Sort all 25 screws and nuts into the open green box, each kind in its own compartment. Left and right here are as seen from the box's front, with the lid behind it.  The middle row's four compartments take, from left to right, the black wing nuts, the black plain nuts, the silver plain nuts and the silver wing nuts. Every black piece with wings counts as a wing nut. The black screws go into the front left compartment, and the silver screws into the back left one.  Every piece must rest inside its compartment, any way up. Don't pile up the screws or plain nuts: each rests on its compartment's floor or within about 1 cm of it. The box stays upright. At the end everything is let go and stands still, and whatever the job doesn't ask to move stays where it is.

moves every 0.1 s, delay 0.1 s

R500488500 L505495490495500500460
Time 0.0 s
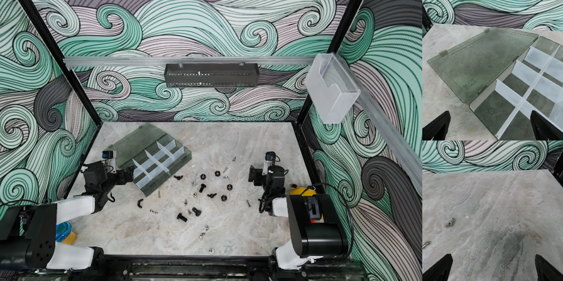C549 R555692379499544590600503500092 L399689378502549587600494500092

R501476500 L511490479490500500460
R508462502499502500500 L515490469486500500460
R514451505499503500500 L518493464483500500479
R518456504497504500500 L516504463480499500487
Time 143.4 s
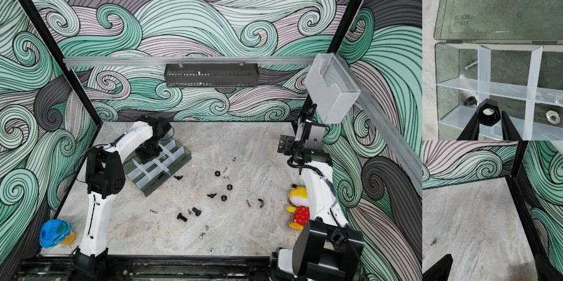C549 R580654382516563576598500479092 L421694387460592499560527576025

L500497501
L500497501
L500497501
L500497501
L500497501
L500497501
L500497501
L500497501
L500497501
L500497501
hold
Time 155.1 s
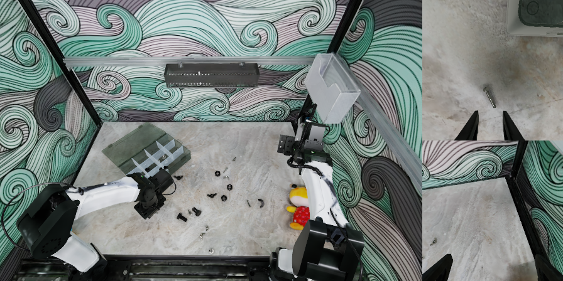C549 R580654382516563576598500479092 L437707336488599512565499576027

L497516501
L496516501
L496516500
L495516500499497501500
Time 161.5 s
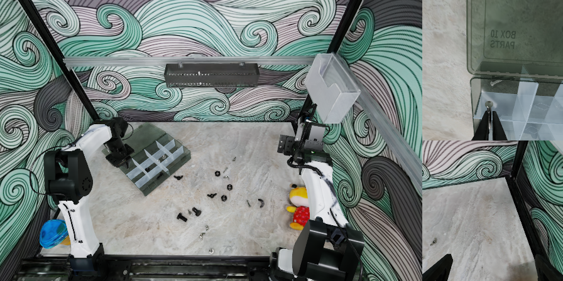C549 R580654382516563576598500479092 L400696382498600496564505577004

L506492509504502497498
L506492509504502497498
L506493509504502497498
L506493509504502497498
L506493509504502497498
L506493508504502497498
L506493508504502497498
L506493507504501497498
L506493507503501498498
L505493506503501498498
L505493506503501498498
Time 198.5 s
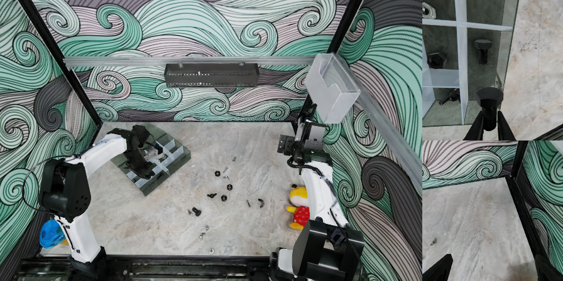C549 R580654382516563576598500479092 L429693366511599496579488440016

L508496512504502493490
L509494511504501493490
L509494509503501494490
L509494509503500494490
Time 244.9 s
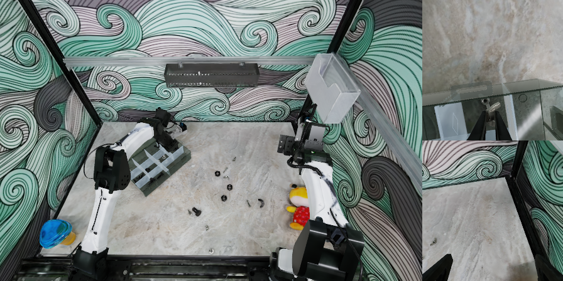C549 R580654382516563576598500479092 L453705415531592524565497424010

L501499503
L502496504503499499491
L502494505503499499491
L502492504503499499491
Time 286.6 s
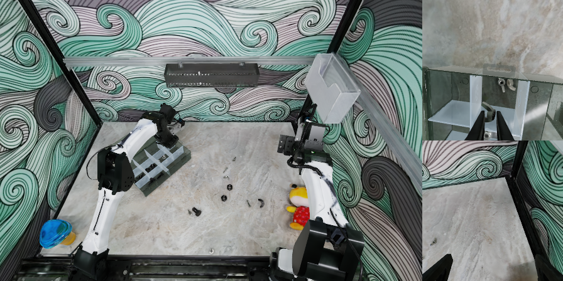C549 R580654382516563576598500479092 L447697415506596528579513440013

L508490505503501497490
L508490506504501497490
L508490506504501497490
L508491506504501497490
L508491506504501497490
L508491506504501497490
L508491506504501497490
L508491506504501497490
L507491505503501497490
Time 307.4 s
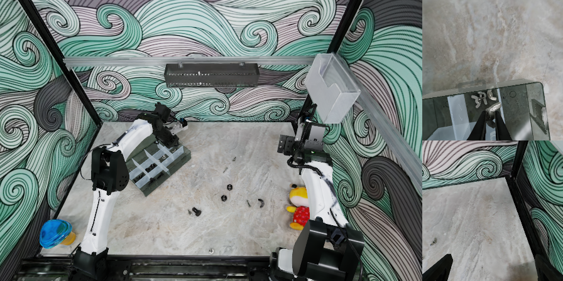C549 R580654382516563576598500479092 L455695414532591526564499423010

L494498504
L493498504
L493498503
L493499503
L493499503
L493499503
L493498503
L493499503
L494499503
L495499502
L496499502
L496499502
L496499502
L496499502
L496499502
L496499502
L496499502
L497499501
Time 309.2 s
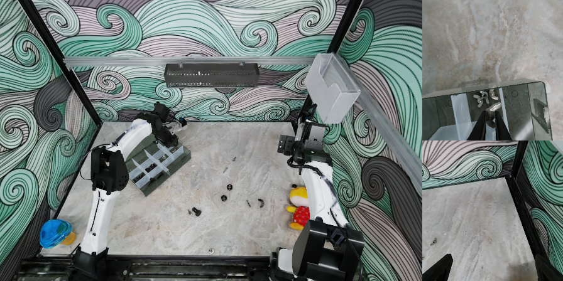C549 R580654382516563576598500479092 L454695414532591526564499423010

L498500500
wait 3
L499509499
L499515499
L499520499
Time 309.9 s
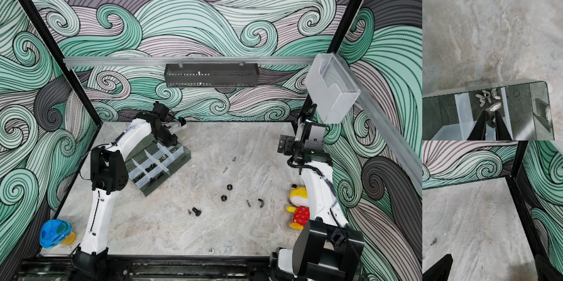C549 R580654382516563576598500479092 L453695415532591527564500423010

L499522499
L500518501
L500515502
L500515501
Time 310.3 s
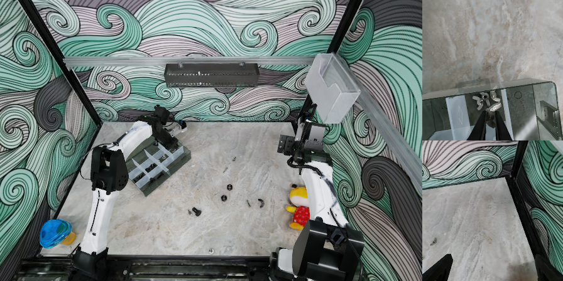C549 R580654382516563576598500479092 L453699414532591526564499423010

L499516500
L499516500
L499513500
L499511500
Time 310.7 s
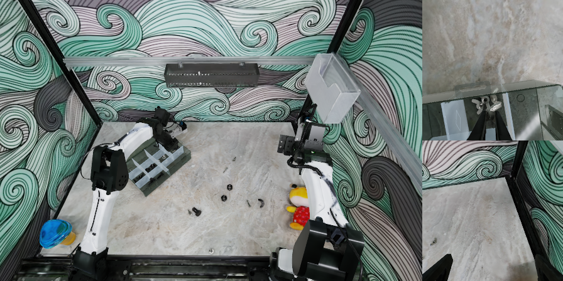C549 R580654382516563576598500479092 L453702415532591526564499423010

L499510499
L499508499
L499508498
L499509498
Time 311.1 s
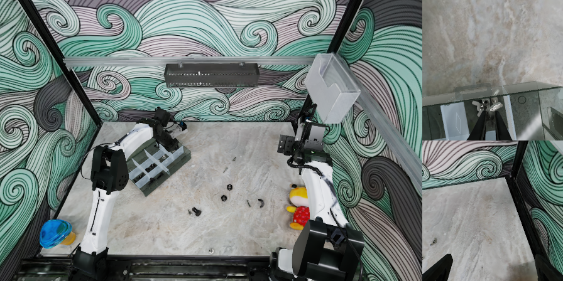C549 R580654382516563576598500479092 L453702415533591527564500423010

L499509498
L498509498
L499508498
L499508498
L499508498
L498508498
L498508498
L498507498
L499507498
L499508498
L499507498
L499508498
L499507498
L499508498
L499507498
L499507498
L499508498
L499507498
L499507498
L499507498
L499508498499499500514
L499507498499499500508
L499507498499499500506
L499505499
L499505498
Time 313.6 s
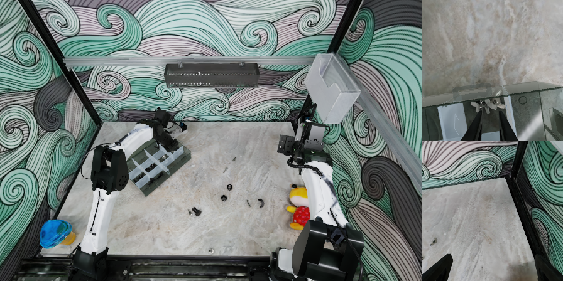C549 R580654382516563576598500479092 L453703415532591527564500423018

L499505498
L499504498
L499489499
L499476499501499499500
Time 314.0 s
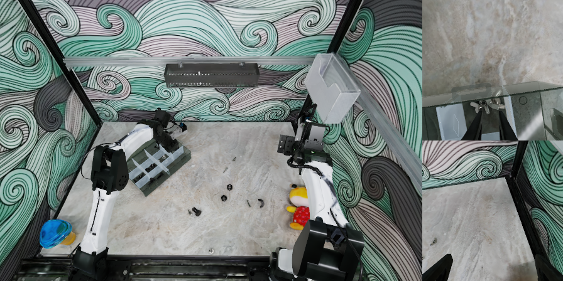C549 R580654382516563576598500479092 L453704415532591526564499423018

L501453498503498499500
L504435496505498498500
L515435488505496497500
L525440481505495497500
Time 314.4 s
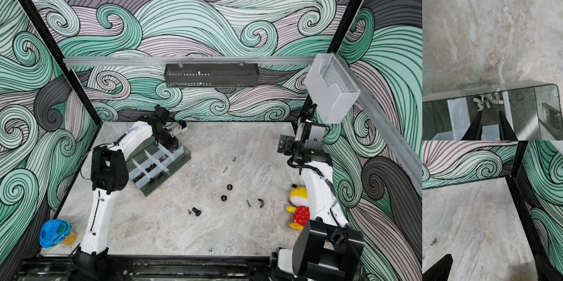C549 R580654382516563576598500479092 L453695415533590528565500424018

L534449474505494497500
L531465476503495498500
L531475476502494498504
L529477481503493498500
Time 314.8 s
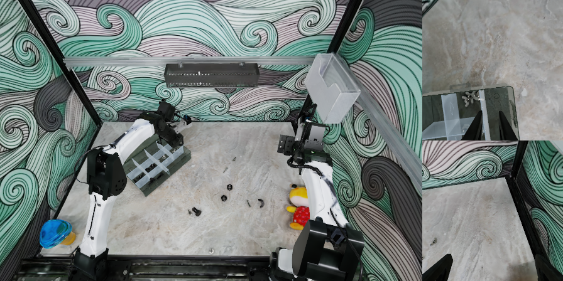C549 R580654382516563576598500479092 L465686407534589530566500425019

L532474478503492498500
L526470485505492498500
L531469482506493497500
L531472481506492496500
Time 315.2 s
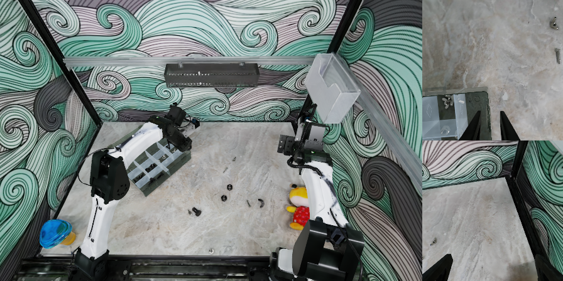C549 R580654382516563576598500479092 L473685401532590530569500428021

L534475478505491496500
L528477483505492497500
L529479483506492496500
L529482483506492496500
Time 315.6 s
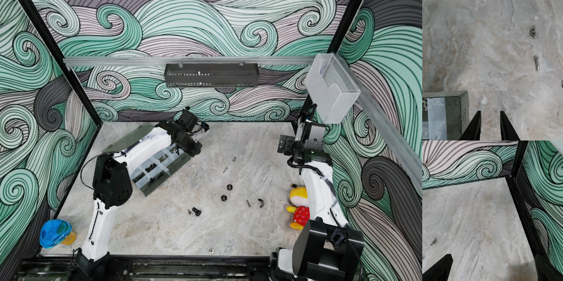C549 R580654382516563576598500479092 L483684395532589532572499430021

L532484481506491496500
L528482485506492496500
L530484484506492496500
L529488484505491496500
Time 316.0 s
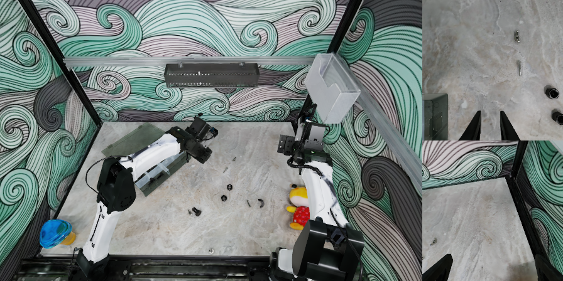C549 R580654382516563576598500479092 L493685388531589534574500433022

L532493482505491496500
L527494484504492497500
L525507489504493497500
L522520495503492498500
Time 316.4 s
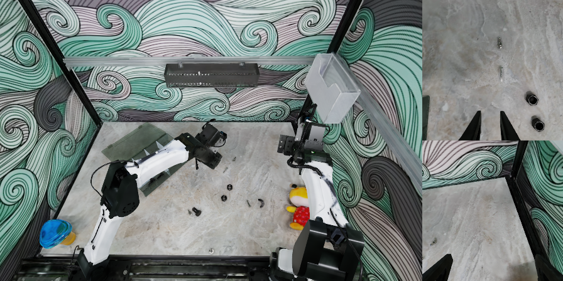C549 R580654382516563576598500479092 L503684381532587538577499436022

L522531499503493498500
L515528500502494500500
L512526501502495500500
L509519505503496499500
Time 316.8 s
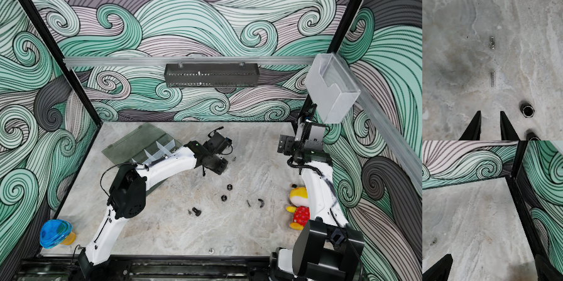C549 R580654382516563576598500479092 L507693380530587539579500439022

L507517508503496498500
L505517507502497499500
L504517505502497499500
L503514504502498500500
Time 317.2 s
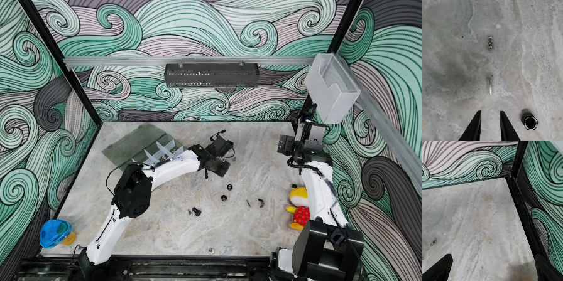C549 R580654382516563576598500479092 L510698382531586540580499440022

L502511504502498499500
L502510504502498499500
L502511504
L502512503
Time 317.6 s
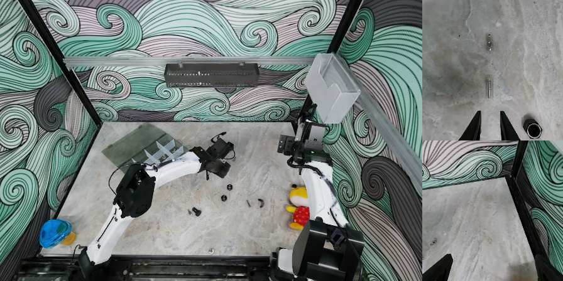C549 R580654382516563576598500479092 L511701383531586540580499440022

L501511502
L501508501
L501505500
L501503500
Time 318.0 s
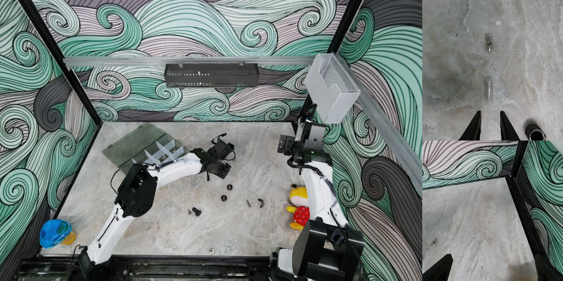C549 R580654382516563576598500479092 L511703383532586540580499440022

L500503500
L500503500
L500503500
L500503500
L500503500
L500504500
L500503500
L500503500
L500503500
L500503500
L500503500
L500503500
L500503500
L500504500
L500503500
L499503500
L499503500
L499503500
L499503500
L499503500
L498503500
L498503500
L500510504
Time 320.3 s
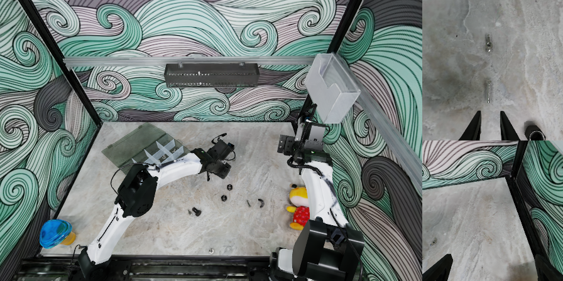C549 R580654382516563576598500479092 L511703383532586541580499440022

L503515507501497501500
L504518509501497501500
L505515510501497500500
L506506510502497499500
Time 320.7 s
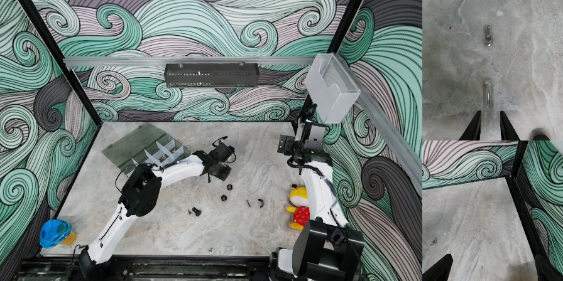C549 R580654382516563576598500479092 L511710383530587539580500440022

L507498511503497498500
L506496512504497497500
L505498511503497498500
L504501510503497498500
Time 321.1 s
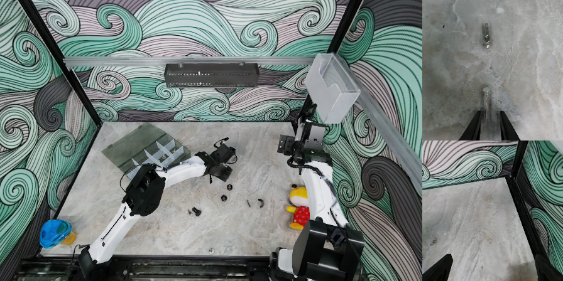C549 R580654382516563576598500479092 L513712385530587539580500440022

L503502510502497499500
L501501508502497499500
L500501506501497500500
L498501504
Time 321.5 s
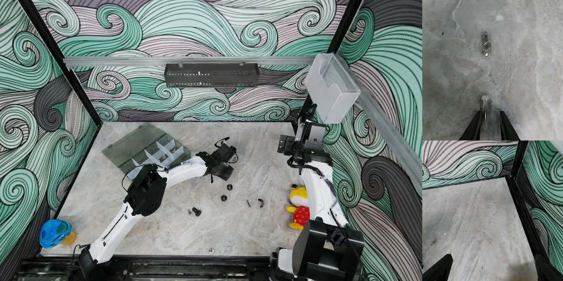C549 R580654382516563576598500479092 L514712386531586541580499440022

L498501504
L497501504
L497502504
L497502503
L497501503
L497501503
L497502503
L497502503
L497501503
L497502503
L497502503
L497502503
L497502503
L497502503
L497501503
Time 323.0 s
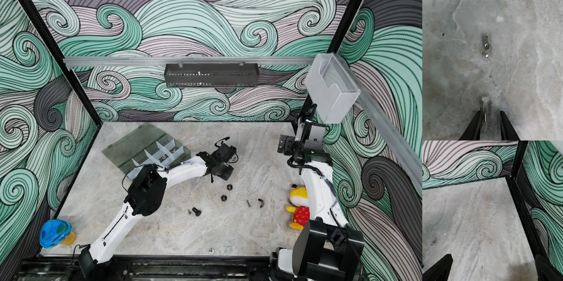C549 R580654382516563576598500479092 L514712387531586541581499441022

L498501503
L498501502
L498501501
L498501500
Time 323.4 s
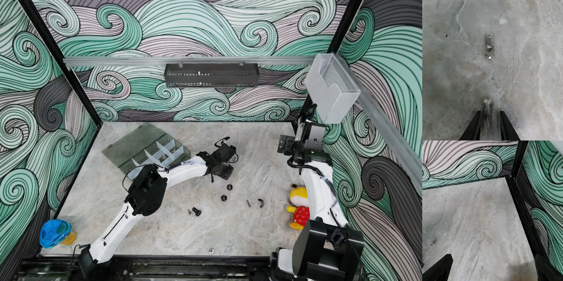C549 R580654382516563576598500479092 L514712387530585542582500442022

L498502500
L498501500
L498501500
L498501500500500501479
L498502500500500501479
L498502499500500500493
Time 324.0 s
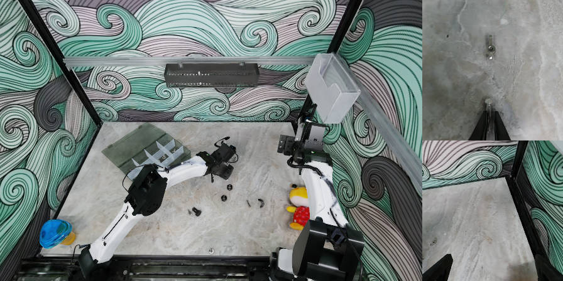C549 R580654382516563576598500479092 L514712387530585543582500442006

L499501499
L499502499
L499502499
L499501499
L499502499
L499502499
L499502499
L498502499
L499502499
L499502498
L498502498
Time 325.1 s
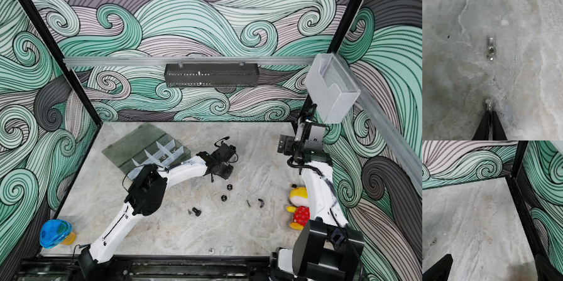C549 R580654382516563576598500479092 L514712388530585543582500443004

L498502498
L498502498
L498502498
L498502498
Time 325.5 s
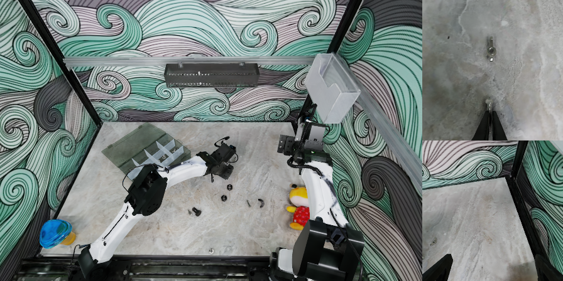C549 R580654382516563576598500479092 L514712388530585543582500443004

L498502498
L498502498
L498502498
L498502498
L498502497
L498502497
L497489497
L497476497
L482462496497501502498
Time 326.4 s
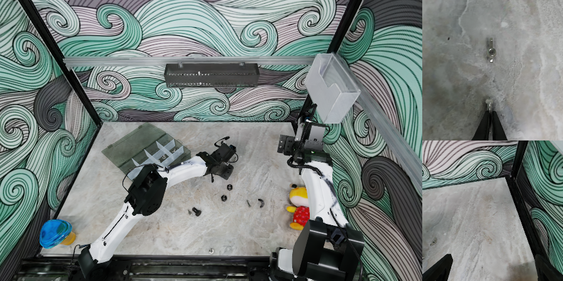C549 R580654382516563576598500479092 L514712388530585543582500443004

L467448496495502501498
L457445497495503500498
L455445498495504498498
L459452496496506497498
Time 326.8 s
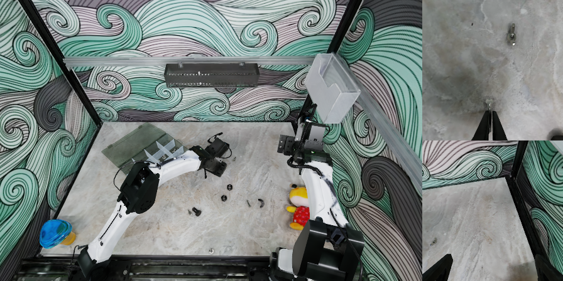C549 R580654382516563576598500479092 L501704388526589538583500445004

L475466492497507497498
L476472489496508498498
L473471490496508498498
L466467489495508498498
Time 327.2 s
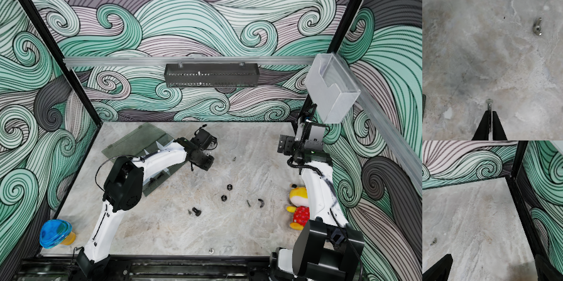C549 R580654382516563576598500479092 L491701389526591533582497443004

L474465492497507497498
L472463495498506496498
L471465492497507497498
L465468488495507498498
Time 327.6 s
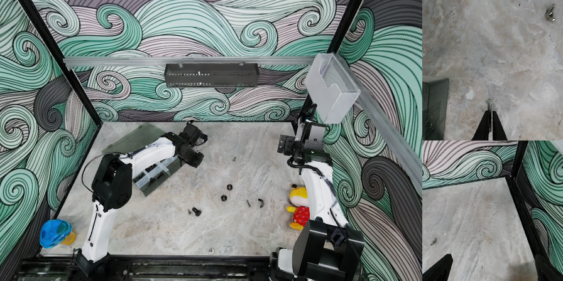C549 R580654382516563576598500479092 L479696388527593527581494442004

L474470489497507497498
L472471489497507497498
L470472488496507497498
L465471488495508497498
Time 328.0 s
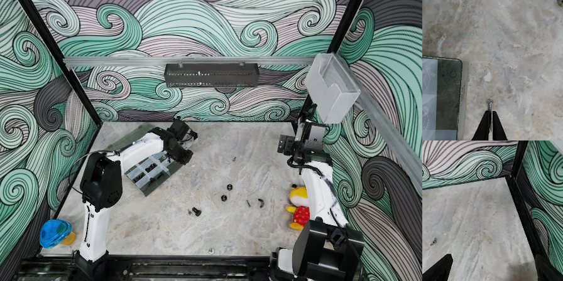C549 R580654382516563576598500479092 L469693388527594522580491441004

L473473489496507497498
L470475488496507497498
L470477486496507497498
L465478485495508497498
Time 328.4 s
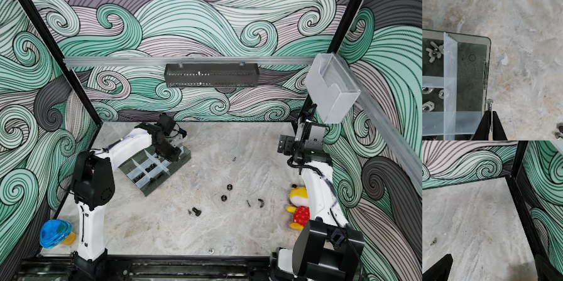C549 R580654382516563576598500479092 L457691388527595517579488440004

L474478486496507497498
L472480488496507497498
L471482487496507497498
L466482487496508497498
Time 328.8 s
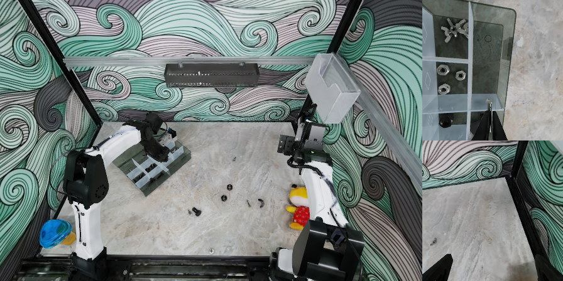C549 R580654382516563576598500479092 L445691387526596510579485440004

L475481488497507497498
L473482488497507497498
L472482488496507496498
L467483489496507496498
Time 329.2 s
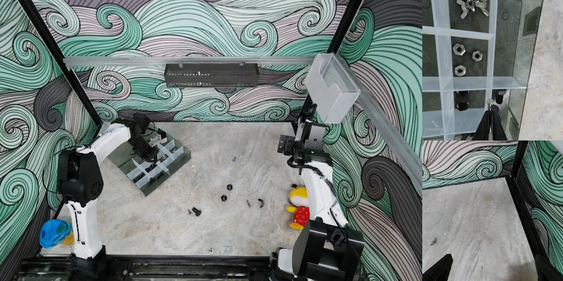C549 R580654382516563576598500479092 L432692386525597503577482439004

L476482492497506496498
L474485493496506496498
L474488491495507496498
L473492490494507496498
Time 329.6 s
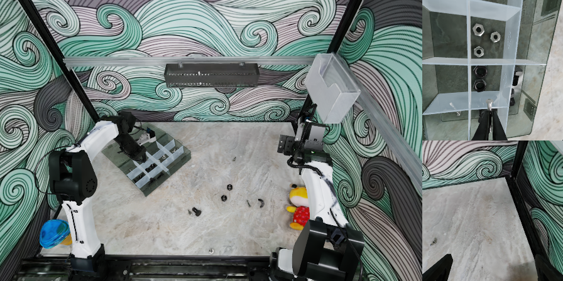C549 R580654382516563576598500479092 L421690386526597502577481439004

L477495488493506497498
L481498489494506497498
L488499491495506497498
L491499492496506497498
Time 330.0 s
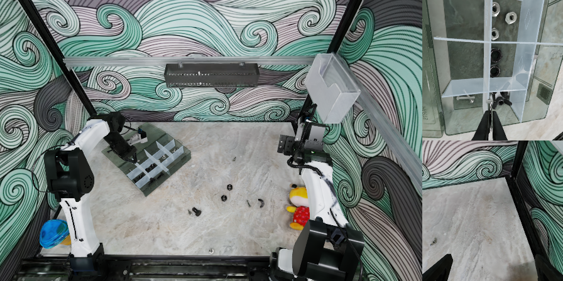C549 R580654382516563576598500479092 L411691385526597496576477439004

L493499493497505497498
L494497494497504497498
L494496494498503497498
L496496494498503498498
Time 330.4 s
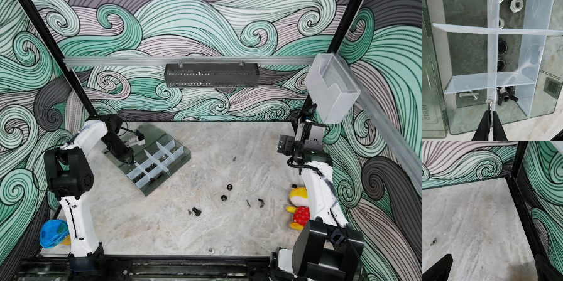C549 R580654382516563576598500479092 L407693385526596493574475437004

L497496494498503498498
L497497494497503498498
L497497494497503498498
L499496494497503498498
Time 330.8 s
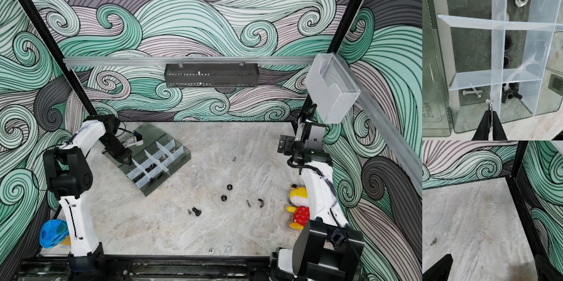C549 R580654382516563576598500479092 L405694384526596492574475437004

L501493495498503498498
L503491495499503498498
L504491496499502498498
L504492495499502498498
